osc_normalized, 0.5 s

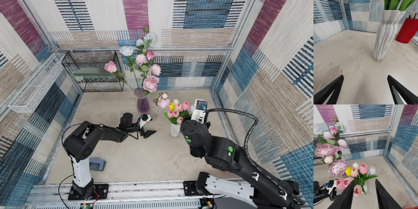R 234 -217 385, 96 -11 -24, -13 -99 -8, 43. L 347 -42 79, 25 -92 -29, -96 -27 3, 91. Camera -87 -60 857, 62 -2 -79, -3 -100 -1

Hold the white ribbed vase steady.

[0.010, 0.193, -0.041, -0.118, 0.016, 0.077, 0.08, -0.020, -0.156, 0.002, -0.027, -0.009, -0.147, -1.00]
